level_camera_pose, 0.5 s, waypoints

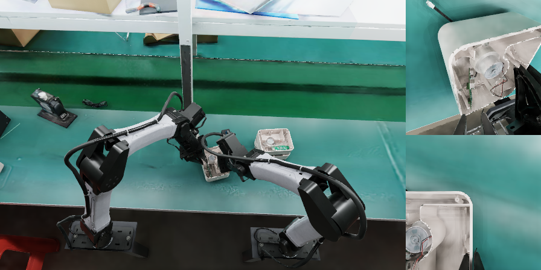R 103 838 387, -13 87 48, 97 1 26, 3. L 14 806 367, 48 84 -24, 87 -43 25, 12. Camera 884, 1 86 51, 100 -1 0
R526710347487587548597501526003 L504701342548584476587457525012

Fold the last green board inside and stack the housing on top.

R526710347487587548597501526000 L503701342549584477586456524015
